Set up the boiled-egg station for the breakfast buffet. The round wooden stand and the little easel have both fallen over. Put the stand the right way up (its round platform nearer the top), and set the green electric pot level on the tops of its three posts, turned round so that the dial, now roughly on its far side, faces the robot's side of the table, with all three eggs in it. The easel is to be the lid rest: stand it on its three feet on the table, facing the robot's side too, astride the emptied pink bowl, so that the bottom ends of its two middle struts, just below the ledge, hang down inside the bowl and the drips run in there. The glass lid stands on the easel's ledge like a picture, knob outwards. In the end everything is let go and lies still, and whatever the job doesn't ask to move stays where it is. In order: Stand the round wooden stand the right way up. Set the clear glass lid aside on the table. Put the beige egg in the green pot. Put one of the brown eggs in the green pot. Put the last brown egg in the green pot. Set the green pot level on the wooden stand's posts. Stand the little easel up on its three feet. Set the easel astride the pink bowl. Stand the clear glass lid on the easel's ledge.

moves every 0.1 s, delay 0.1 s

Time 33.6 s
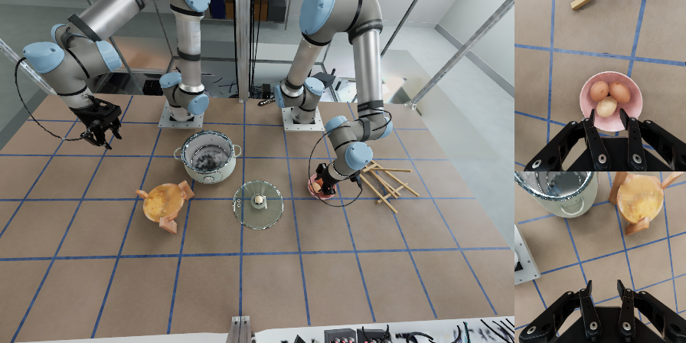C560 R365646362497599490477490403056 L582684341498599515519515403055

L499519503
L499519503
L499517502
L499516502
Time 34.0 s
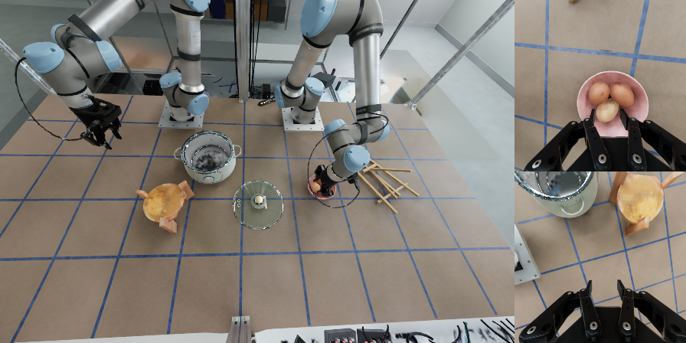C560 R365646362497599490477490403056 L582689342497599515518515403055

L499512502
L499508501
L499504501500500500460
L499501500500500500460
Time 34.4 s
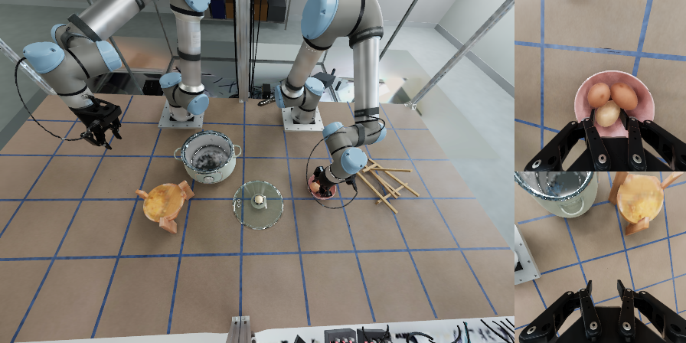C560 R365646362497599490477490403056 L581692342497599515518515403055

L499499500500500500460
hold
L499499500500500500460
L499499500500500500460
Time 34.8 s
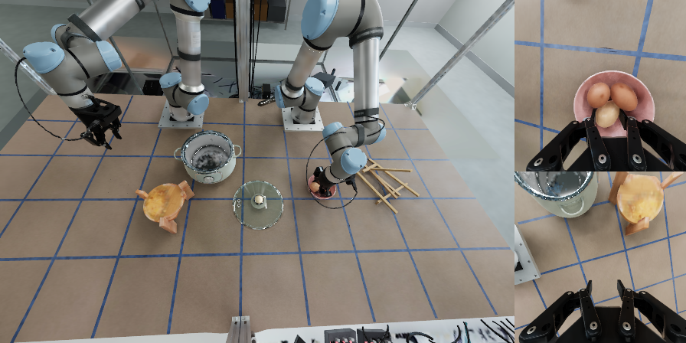C560 R365646362497599490477490403056 L581692342497599515518515403051

L499491499500500500460
L500483497
L501466494
L501451491
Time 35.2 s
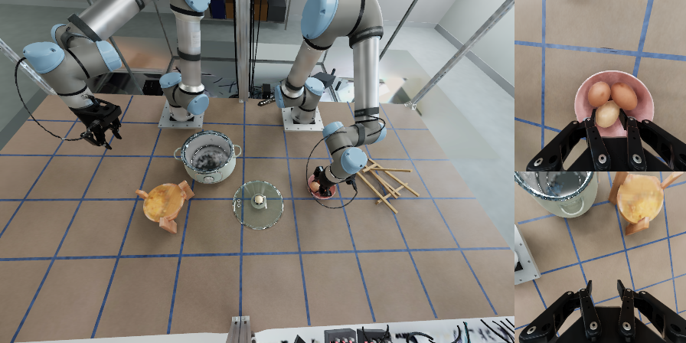C560 R365646362497599490477490403056 L581691343497599515518516403051

L499436490
L497425490
L482430496
L467438502
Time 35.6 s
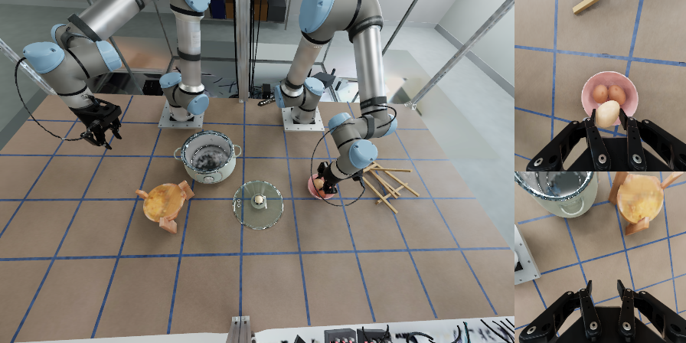C560 R365646362497599490477490403056 L581677340497599515518516403051

L444455512498500500490
L426469520497500500490
L412480526496500500490
L403486530496500500490
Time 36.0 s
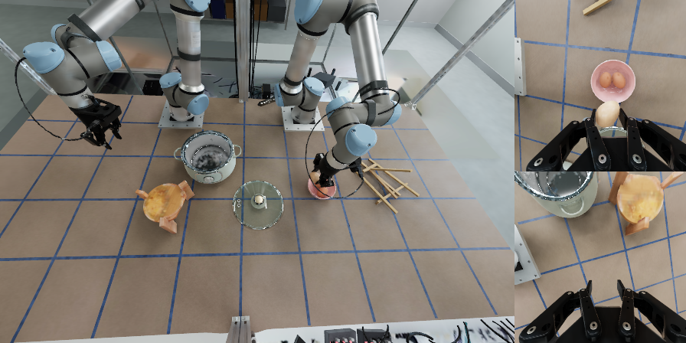C560 R365646362497599490477490403056 L570665342498599514518514403051

L398490532496500499490
L396491533496500499490
L396491534496500499490
L395491534496500500490
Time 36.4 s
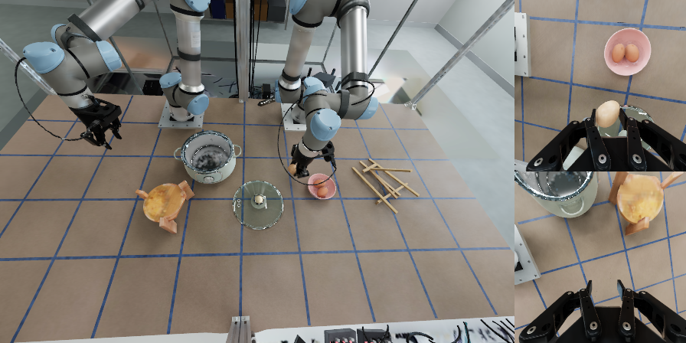C560 R365646362497599490477490403056 L546663349498599511518511402051

L395492534496500500490
L395492534496500500490
L395491534496500500490
L395492534496500500490
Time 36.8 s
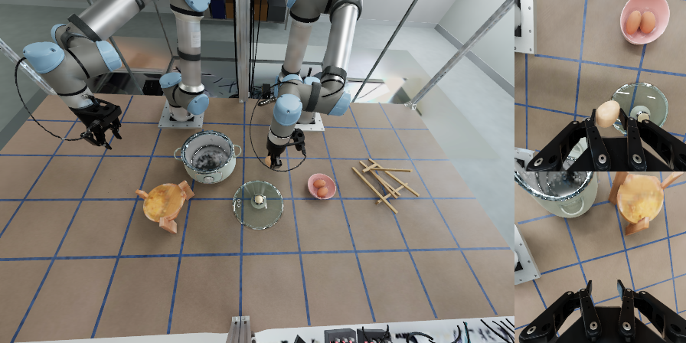C560 R365646362497599490477490403056 L520661357499600508518508402051

L395492534496500499490
L395492534496500499490
L396492533496500499490
L397492533496500500490
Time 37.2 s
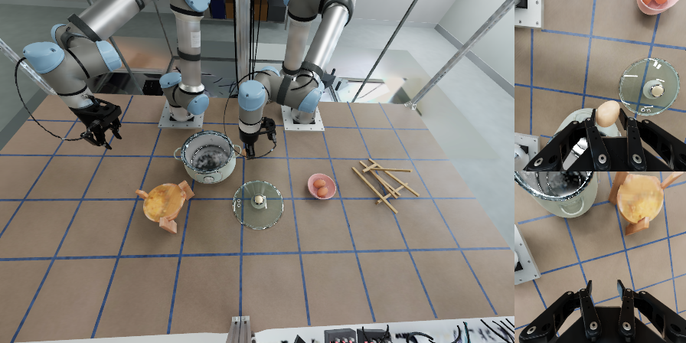C560 R365646362497599490477490403056 L495659365499600505519505402051

L406493530496500500490
L415494527497500500490
L432495522
L447496517
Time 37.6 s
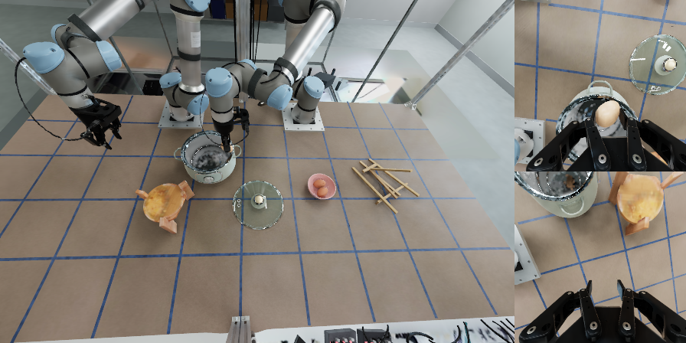C560 R365646362497599490477490403056 L472657372500600502519502402051

L465498511
L479499506
L488499503
L494500501
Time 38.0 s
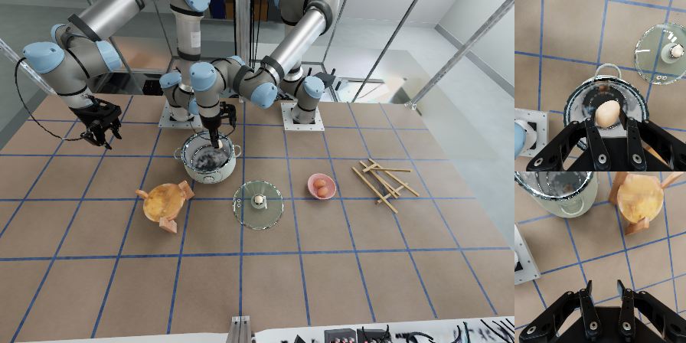C560 R365646362497599490477490403056 L462656376500600501519501402051

L497500500
hold
hold
hold
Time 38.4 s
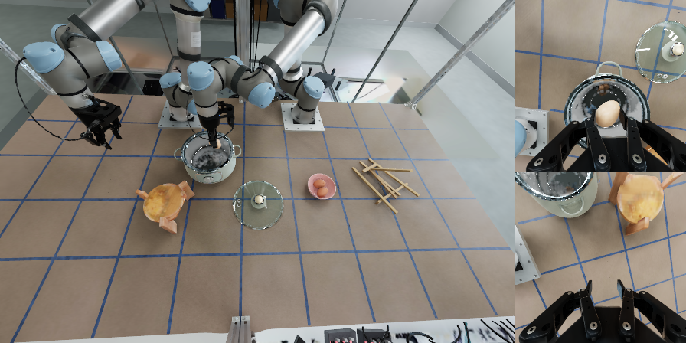C560 R365646362497599490477490403056 L461656376500600501519501402051

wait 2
L501506500
L501513500
L501528500
L501540500499500500490
L500550500
L500556500
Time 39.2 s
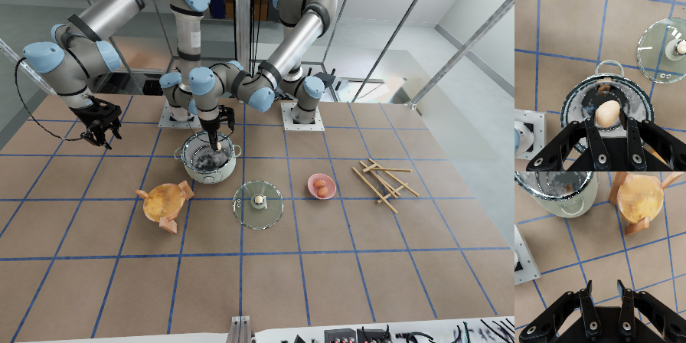C560 R365646362497599490477490403056 L461662376500600501519501402051

L500552500
L500546501
L500537501
L500531501
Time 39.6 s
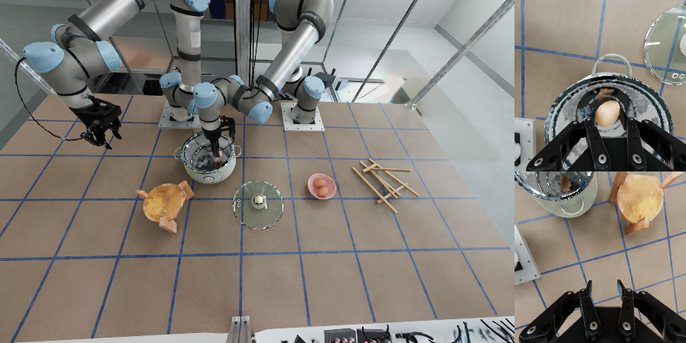C560 R365646362497599490477490403056 L461674376500600500519500402051

L500526501
L500522501
L501516501
L501511501
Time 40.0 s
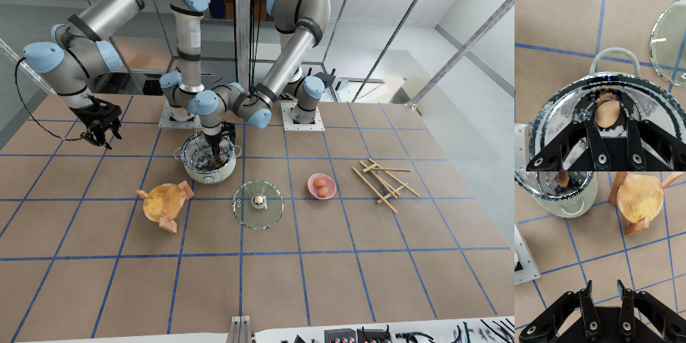C560 R365646362497599490477490403056 L461681376500600500519500402051

L501506501500500499514
L500503500500500499512
L500502500500500499512
L500501500500500500512
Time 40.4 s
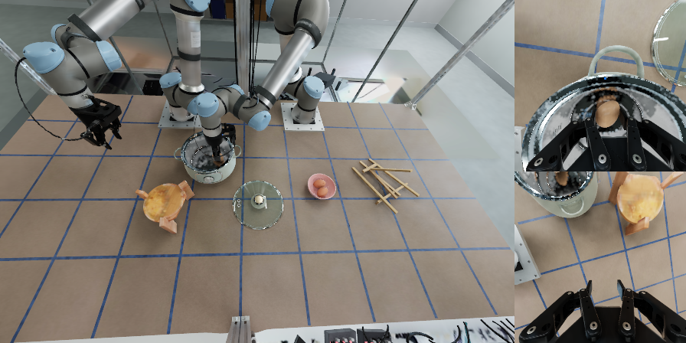C560 R365646362497599490477490403056 L461682376500600500519500402051

L500500500500500500512
hold
hold
hold
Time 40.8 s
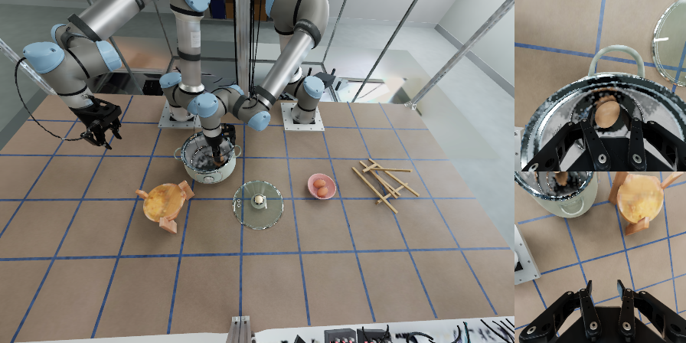C560 R365646362497599490477490403056 L461683376500600500518500402062

L500491500
L500482500
L500463500
L499445500
L502431499
L505421499500499500500
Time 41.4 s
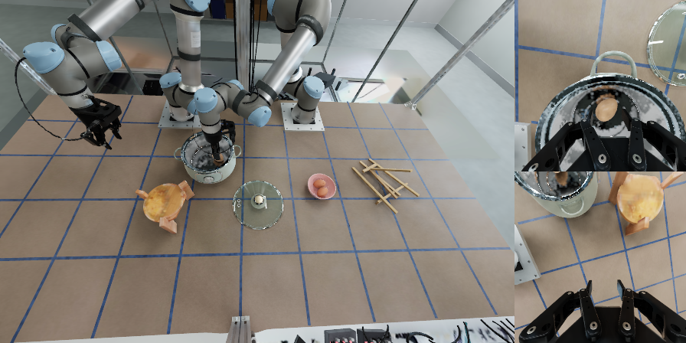C560 R365646362497599490477490403056 L461676376500600500518500402062

L522431494499495499500
L538445489498492499500
L562467482496487498500
L580486476494483497500
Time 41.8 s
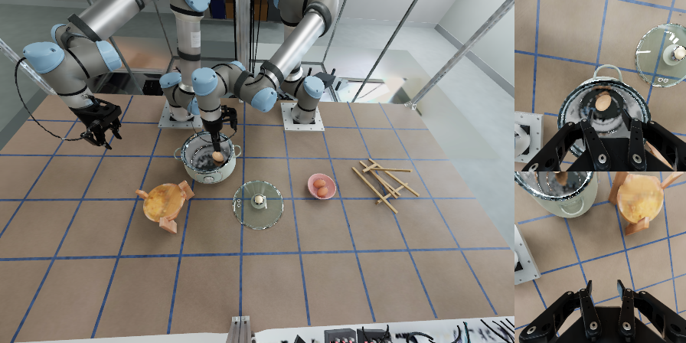C560 R365646362497599490477490403056 L465659374501600499522499402062

L594500472494480496500
L603508469493478496500
L608512468493477496500
L610514468493476495500
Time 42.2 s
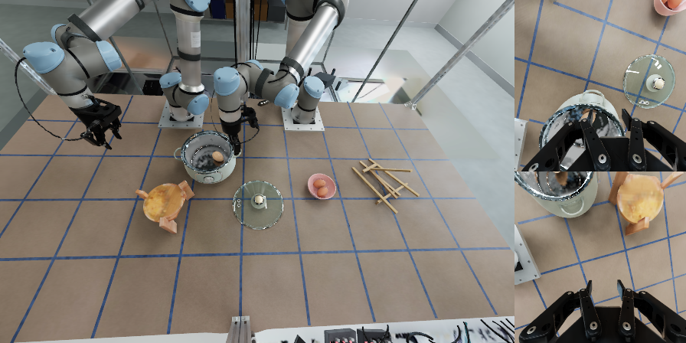C560 R365646362497599490477490403056 L486658368504600495536494407062

L611515468493476495500
L612515468493476495500
L612515468493476495500
L612515468493476495500
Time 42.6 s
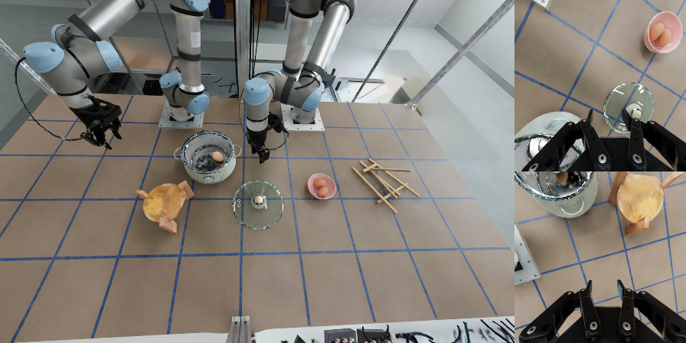C560 R365646362497599490477490403056 L513661360509599490554487417062

L612515468493476496500
L612515468493476496500
L612515468492476496500
L612515469492476495500
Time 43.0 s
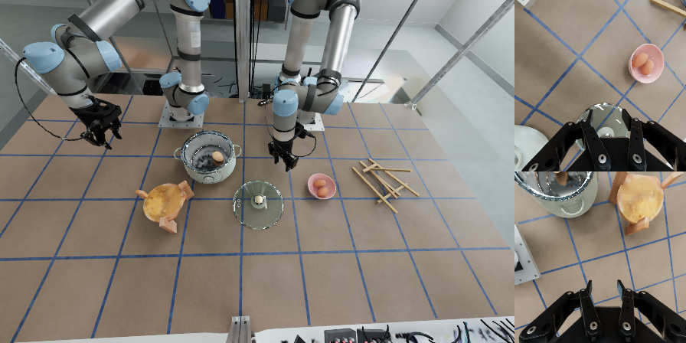C560 R365646362497599490477490403056 L539665352515598487569480430062

L611514469493476495493
L609514470493477495493
L596521473494480496491
L583526476495483497490
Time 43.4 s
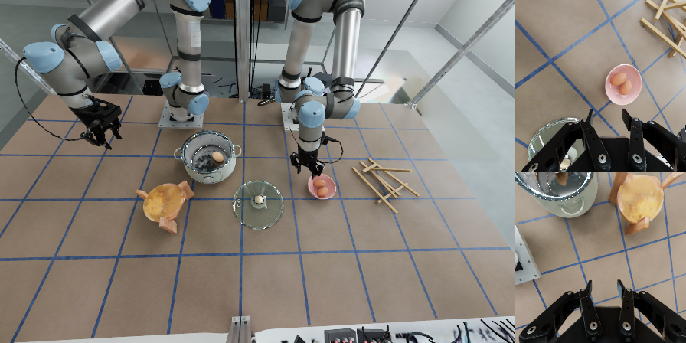C560 R365646362497599490477490403056 L566668344522596484580473446060

L560529482497489498495
L542531487498493498500
L525524493499496499500
L514516496
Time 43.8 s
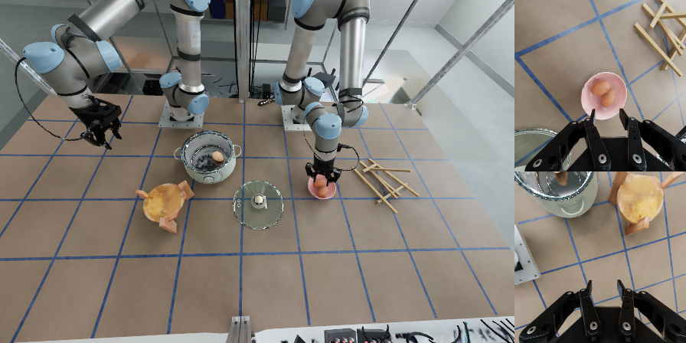C560 R365646362497599490477490403056 L582675339526595484585470456053

L507509499
L504505500
L502503500
L501502501
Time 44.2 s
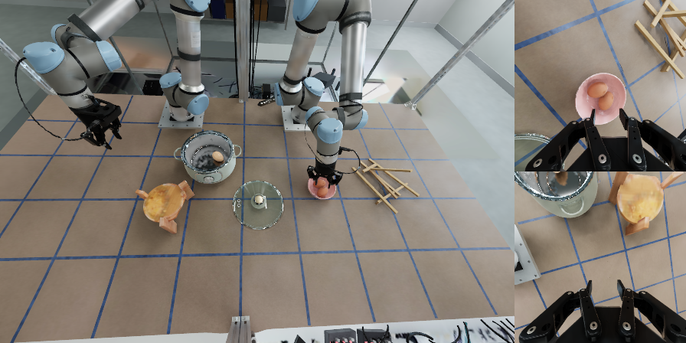C560 R365646362497599490477490403056 L584678338526595484585469458053

hold
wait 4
L502506499501500499500
L503513499503500499500
L505517499
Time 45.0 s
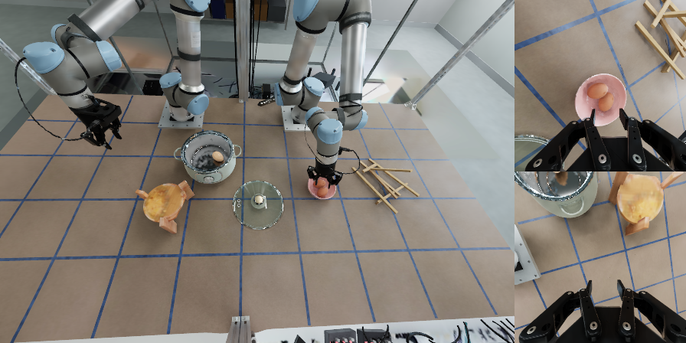C560 R365646362497599490477490403056 L585679338527595484585469458053

L505519498
L505520497
L506520496
L506520497
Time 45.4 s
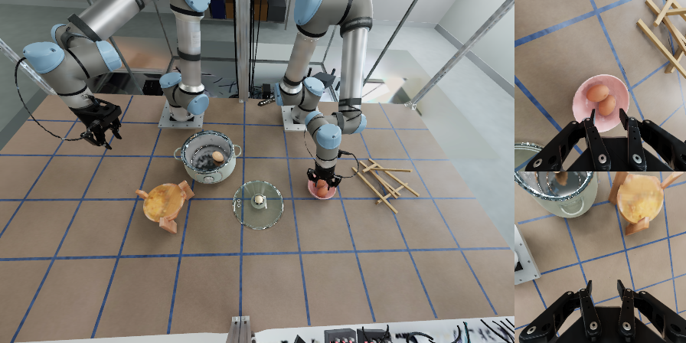C560 R365646362497599490477490403056 L586683338527595486585469457053

L506520497
L506520497
L505520497
L505519497
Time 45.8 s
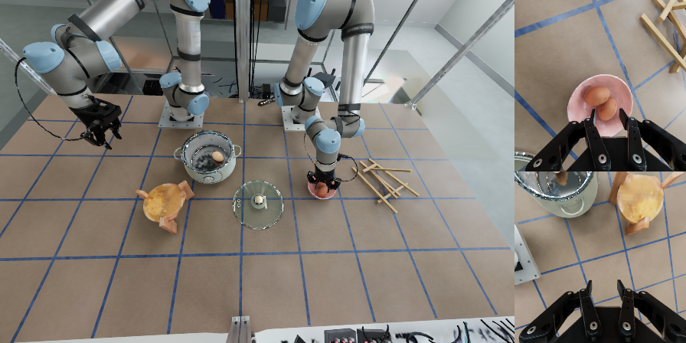C560 R365646362497599490477490403056 L588688337527595486585469457053

L504518497
L503513498
L502509498
L501504499500500500460
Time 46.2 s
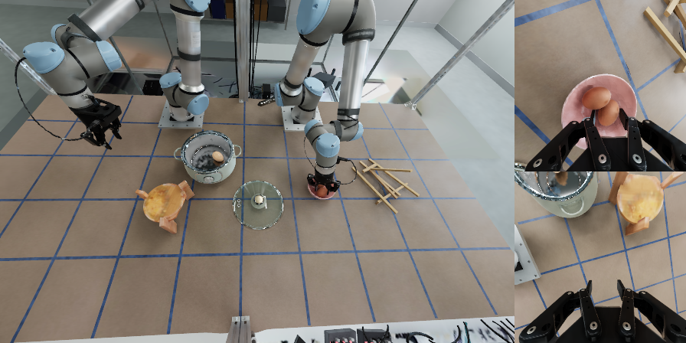C560 R365646362497599490477490403056 L588692337527595486585469457053

L500501499500500500460
L500500500500500500460
hold
L500500500500500500460
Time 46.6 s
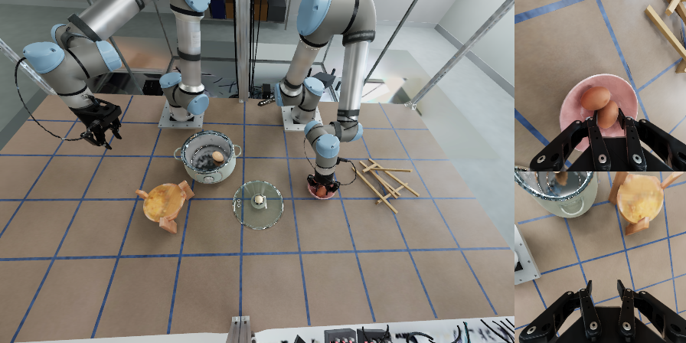C560 R365646362497599490477490403056 L589693336527595486585469457044

L500500500500500500460
L500500500500500500460
L497492501
L495484502
